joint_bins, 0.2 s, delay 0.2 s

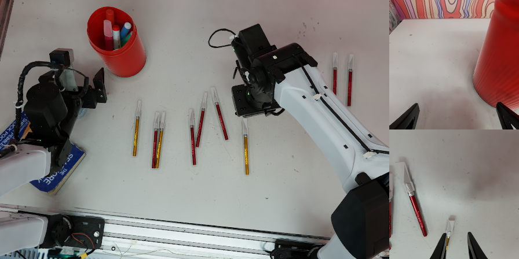R joints 30 116 92 -66 0 12, 334 -111 63, 0 0 -100, 31 -95 0, 25. L joints -2 91 20 43 -4 -1, 378 304 57, 89 4 -45, 4 -100 -1, 93. Camera 140 4 746, 18 2 -98, 11 -99 0

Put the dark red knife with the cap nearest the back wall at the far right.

136 133 126 136 128 132 70 128 128 128 128 128 128 255
